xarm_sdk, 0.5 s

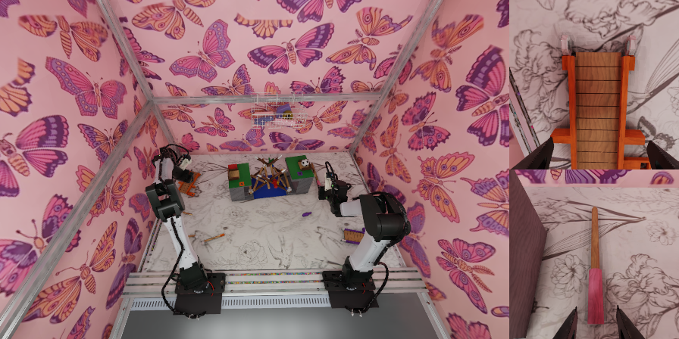R 441 -301 44, 86 3 -52, 3 -100 0, 35. L 505 463 58, 30 -11 -95, -33 -94 1, 81. Camera -121 73 886, 64 0 -77, -2 -100 -1
right.set_servo_cartesian([441.2, -301.0, 44.4, -179.9, -58.8, 1.8])
right.set_gripper_position(320)
left.set_servo_cartesian([505.4, 463.2, 58.3, 179.6, -18.5, -19.2])
left.set_gripper_position(752)

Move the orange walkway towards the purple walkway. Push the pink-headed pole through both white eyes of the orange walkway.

right.set_servo_cartesian([448.0, -300.5, 32.2, -180.0, -59.8, 1.5])
right.set_gripper_position(335)
left.set_servo_cartesian([508.6, 458.3, 40.1, 178.9, -18.2, -18.9])
left.set_gripper_position(760)
